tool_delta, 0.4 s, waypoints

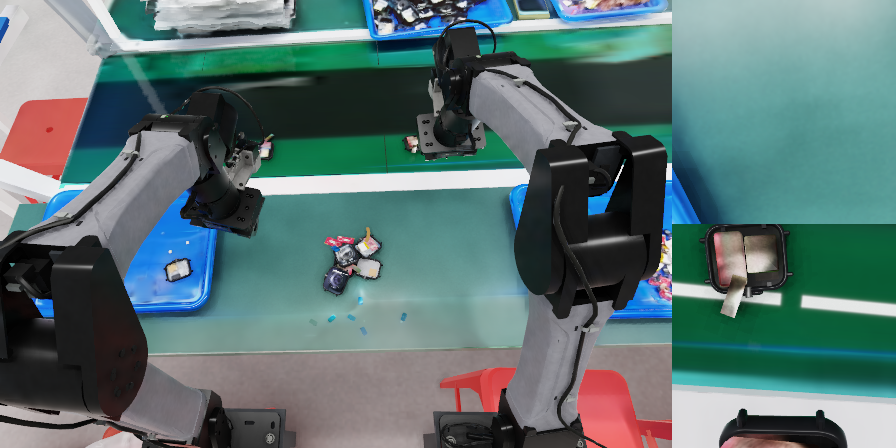R 157 619 465, -1 96 29, 100 -2 8, 38. L -191 610 317, 1 100 8, 97 1 -26, 51. Camera 702, -4 89 46, 100 5 0

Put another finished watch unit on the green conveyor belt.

R552551568501481508494 L465622497496518513501
